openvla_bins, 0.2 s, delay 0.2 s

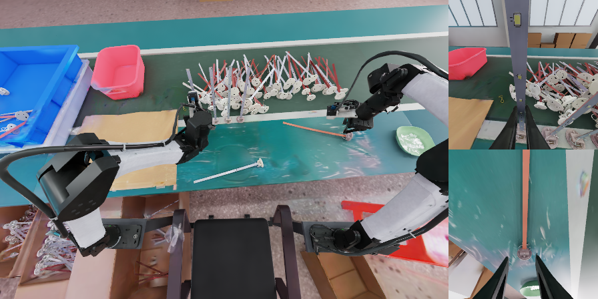R 503 -93 603, 7 38 92, 29 -89 34, 38. L -110 -177 595, -15 -83 54, 99 -14 5, 10. Camera 610, -1 -37 -93

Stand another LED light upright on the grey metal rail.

130 136 149 129 128 128 108 128 130 128 127 127 128 107
